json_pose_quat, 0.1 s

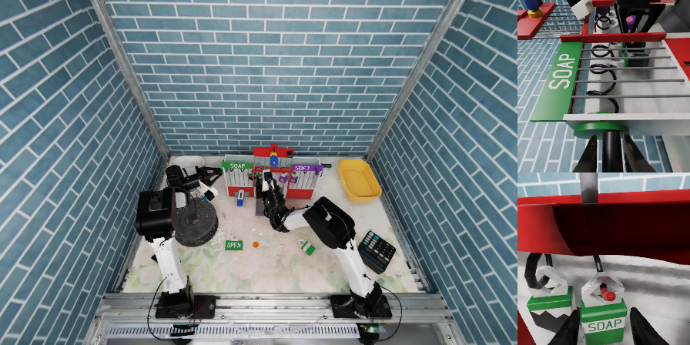R 489 31 130, 98 19 1, 19 -98 0, 47. L 479 225 174, 43 -90 0, 0 0 -100, 25. Camera -126 60 893, 64 -1 -77, 0 -100 1
{"right": {"position": [0.489, 0.031, 0.130], "rotation": [0.070, -0.701, -0.068, -0.706], "gripper": 0.047}, "left": {"position": [0.479, 0.225, 0.174], "rotation": [0.156, -0.156, 0.689, -0.690], "gripper": 0.025}}

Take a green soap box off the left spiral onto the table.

{"right": {"position": [0.489, 0.031, 0.127], "rotation": [0.069, -0.703, -0.070, -0.704], "gripper": 0.044}, "left": {"position": [0.479, 0.225, 0.173]}}
